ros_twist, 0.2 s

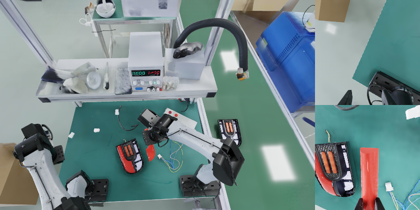R 188 -37 142, 11 25 -96, 28 -94 -21, 16. L 92 392 180, 1 29 -96, 39 -88 -26, 39. Camera -111 -50 945, 53 -3 -85, -5 -100 1

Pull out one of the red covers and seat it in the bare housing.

right_twist: {linear: {x: 0.026, y: -0.108, z: 0.015}, angular: {x: -0.09, y: 0.02, z: -0.09}}
right_gripper: {position: 0.000}
left_twist: {linear: {x: -0.002, y: 0.000, z: 0.000}, angular: {x: -0.02, y: 0.00, z: 0.00}}
left_gripper: {position: 0.040}
